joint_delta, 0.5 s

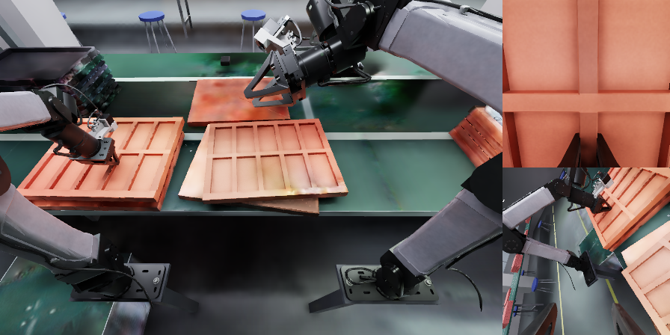R joints 27 95 100 -61 -59 4, 265 -7 325, -15 90 -42, 60 -25 -76, 53. L joints 24 91 62 -45 9 24, 310 424 77, 28 -3 -96, -4 -100 3, 15. Camera -86 -5 551, 62 2 -79, 1 -100 -1

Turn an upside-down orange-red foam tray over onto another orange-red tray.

R500500500500500500501 L507513494508476501485
